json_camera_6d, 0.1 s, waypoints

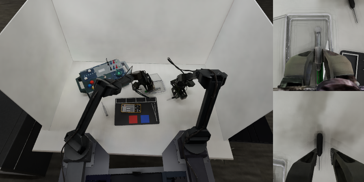R 280 37 1088, 1 56 83, 39 76 -51, 21. L 126 -20 1121, 49 41 77, 18 81 -55, 14. Camera 961, 0 -55 -84
{"right": {"position": [0.280, 0.037, 1.088], "rotation": [0.922, -0.325, 0.211, 0.388, 0.765, -0.515], "gripper": 0.021}, "left": {"position": [0.126, -0.020, 1.121], "rotation": [0.853, -0.410, -0.322, 0.184, 0.815, -0.550], "gripper": 0.014}}

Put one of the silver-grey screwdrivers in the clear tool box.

{"right": {"position": [0.281, 0.036, 1.088], "rotation": [0.921, -0.326, 0.211, 0.388, 0.765, -0.514], "gripper": 0.020}, "left": {"position": [0.130, -0.035, 1.116], "rotation": [0.844, -0.413, -0.342, 0.188, 0.825, -0.532], "gripper": 0.000}}
